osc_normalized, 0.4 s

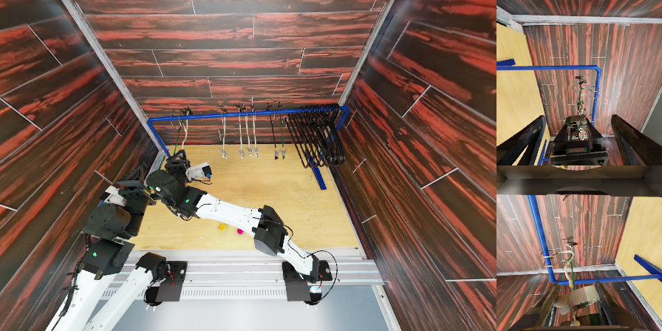R 348 188 350, 100 6 -3, -4 2 -100, 52. L 257 295 353, 100 8 3, -3 0 100, 90. Camera -47 -63 796, 62 0 -79, -1 -100 0

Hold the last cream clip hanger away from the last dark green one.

[0.000, -0.295, -0.032, -0.038, 0.019, -0.009, 0.10, 0.037, -0.463, 0.006, -0.013, 0.001, -0.118, -0.98]
